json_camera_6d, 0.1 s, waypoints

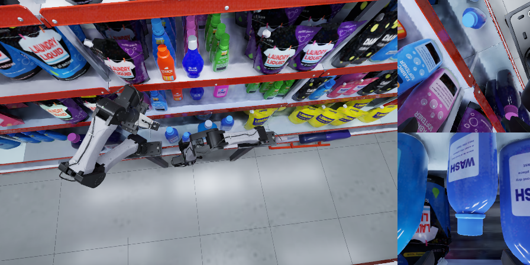R -72 45 1157, -14 -61 78, -98 17 -5, 69. L -264 -66 821, 4 1 100, -41 91 1, 92. Camera 1288, 0 -29 -96
{"right": {"position": [-0.072, 0.045, 1.157], "rotation": [0.105, 0.777, 0.621, -0.984, 0.171, -0.047], "gripper": 0.069}, "left": {"position": [-0.264, -0.066, 0.821], "rotation": [0.911, 0.409, -0.045, -0.409, 0.912, 0.009], "gripper": 0.092}}

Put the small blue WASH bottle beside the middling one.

{"right": {"position": [-0.074, 0.038, 1.162], "rotation": [0.146, 0.767, 0.624, -0.972, 0.228, -0.052], "gripper": 0.068}, "left": {"position": [-0.264, -0.066, 0.821], "rotation": [0.910, 0.413, -0.046, -0.413, 0.911, 0.010], "gripper": 0.092}}
